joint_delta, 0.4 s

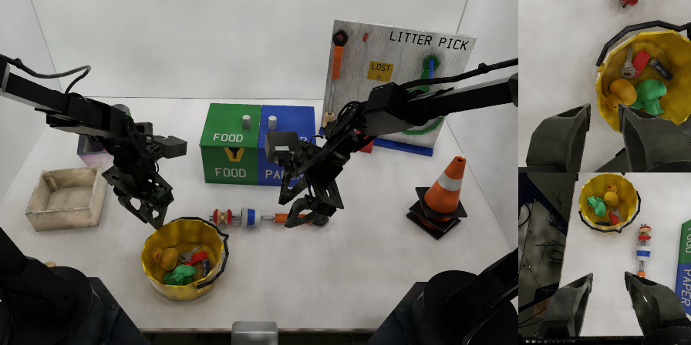R joints 30 -7 46 41 45 -94, 200 -51 155, -8 50 -86, 99 13 -2, 47. L joints -15 -3 51 -11 45 30, 219 204 103, -8 -10 -99, -61 -78 13, 28. Camera -257 -6 697, 72 1 -70, 1 -100 0

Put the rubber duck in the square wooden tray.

R481482477470536525501 L437478502565511526501
